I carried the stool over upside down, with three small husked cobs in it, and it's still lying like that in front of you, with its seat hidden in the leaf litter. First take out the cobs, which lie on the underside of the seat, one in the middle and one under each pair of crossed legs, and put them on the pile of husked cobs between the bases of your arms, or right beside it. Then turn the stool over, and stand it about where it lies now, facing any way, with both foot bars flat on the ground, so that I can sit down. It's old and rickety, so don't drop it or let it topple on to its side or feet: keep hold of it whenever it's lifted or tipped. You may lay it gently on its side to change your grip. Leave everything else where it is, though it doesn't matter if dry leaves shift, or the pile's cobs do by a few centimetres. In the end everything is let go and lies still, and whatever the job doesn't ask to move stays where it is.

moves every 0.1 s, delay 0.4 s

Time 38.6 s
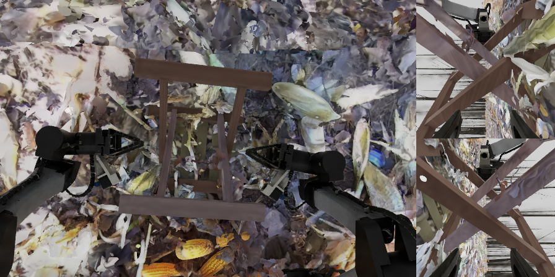C583 R542674258402501519499400502057 L473675263600501502499600498057

R470504505505490500519 L530506499504509500519
R466510504503490499500 L534507494503509501500
R470513501500494499500 L533505491501506501500
R473512502499496499500 L529504493500504501500
R477511503 L524503496
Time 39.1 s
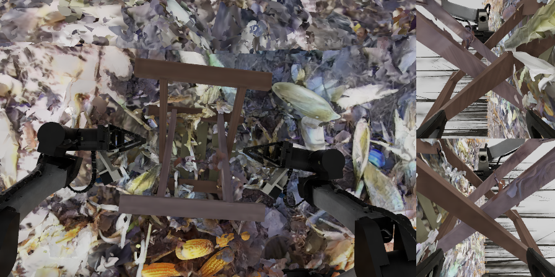C583 R539672259401500516500400498093 L475675265600500499500600501092

R479510506 L521503499
R481510507 L519503500
R483510507497502499500 L519502501
R484510507497502499500 L518502501
R484510507498502499500 L518502500
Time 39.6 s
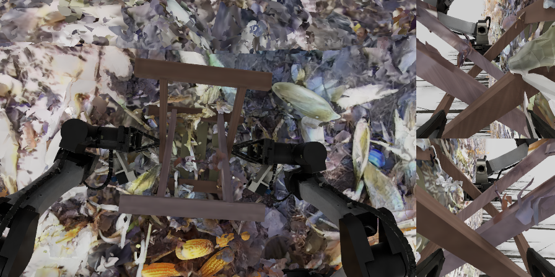C583 R529672259400500507500400494093 L485676263600500491500600504092

R488510507 L513503500
R491510506 L509504500
R494510504 L506505500
R495509504 L505505500
R495509504 L505504500
